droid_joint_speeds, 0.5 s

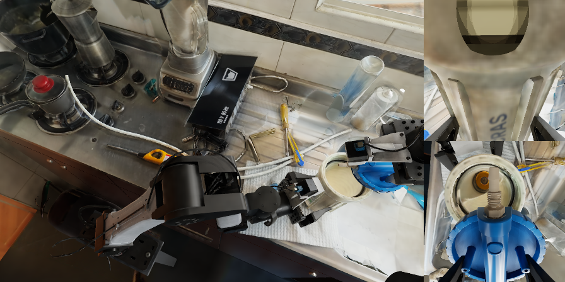R joints -3 100 110 -92 -1 -115, 328 -253 253, 13 1 -99, 92 37 13, 65. L joints -57 132 47 81 -5 -1, 294 -192 78, 61 -79 -5, -79 -61 0, 81. Camera 14 -14 706, 44 19 -88, 38 -92 0

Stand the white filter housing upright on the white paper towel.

[0.18, -0.20, -0.26, 0.16, 0.03, -0.03, 0.75, 0.00, 0.00, 0.00, 0.00, -0.02, 0.00, 0.58]
